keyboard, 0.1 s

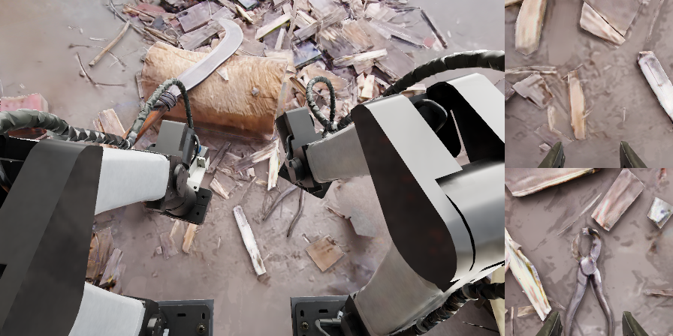R 135 638 230, 18 94 28, 86 -1 -51, 48. L -110 625 146, 9 100 3, 96 -8 -26, 44. Camera 725, 2 93 36, 100 -2 0

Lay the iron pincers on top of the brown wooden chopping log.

L> s1 x1
